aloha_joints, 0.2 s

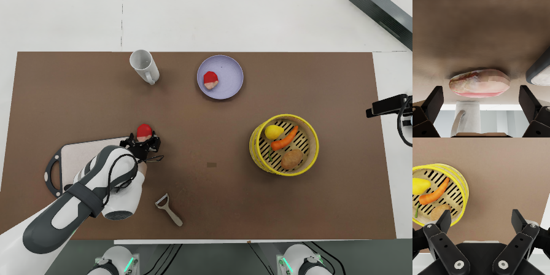R joints -6 3 1 -91 0 93 -4, 568 -446 307, -1 -1 -100, 1 -100 1, 88. L joints -16 8 -3 -136 129 161 36, 566 263 15, 75 6 -65, -8 100 0, 87. Camera 459 6 746, 12 0 -99, -1 -100 0
[-0.281, 0.148, -0.049, -2.371, 2.254, 2.812, 0.628, 1.00, -0.104, 0.054, 0.013, -1.597, -0.001, 1.620, -0.074, 1.00]

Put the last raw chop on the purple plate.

[-0.282, 0.158, -0.052, -2.355, 2.258, 2.811, 0.623, 1.00, -0.104, 0.054, 0.013, -1.597, -0.001, 1.620, -0.074, 1.00]
